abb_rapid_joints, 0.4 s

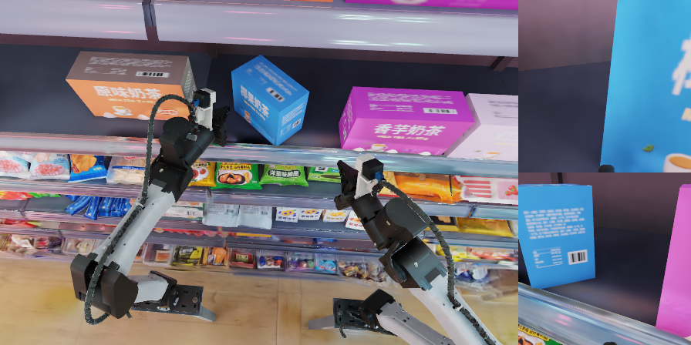R joints 38 50 59 -11 13 0, 276 -141 324, 90 43 -3, 43 -90 1, 0. L joints -17 78 73 3 9 -4, 430 150 313, 90 -44 -5, -44 -89 8, 0. Camera -81 27 894, 49 3 -87, 8 -100 1
T_ROB_R: MoveAbsJ [38.0,50.4,59.3,-10.7,13.0,0.0], vmax, fine, tool0;
T_ROB_R: g_MoveTo 0.0;
T_ROB_L: MoveAbsJ [-17.3,78.5,72.8,3.1,9.2,-4.2], vmax, fine, tool0;
T_ROB_L: g_MoveTo 0.0;

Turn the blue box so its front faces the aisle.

T_ROB_L: MoveAbsJ [-13.9,89.1,82.7,5.4,16.6,-6.5], vmax, fine, tool0;
